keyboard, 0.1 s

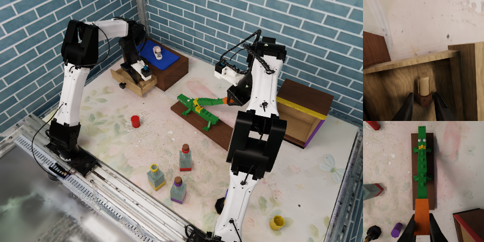R 163 612 568, -30 91 27, 69 1 73, 18. L -190 766 839, 16 97 -19, -78 0 -62, 31. Camera 817, 0 78 62, 100 0 0

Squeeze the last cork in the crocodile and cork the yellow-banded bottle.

R> x4 L> x1
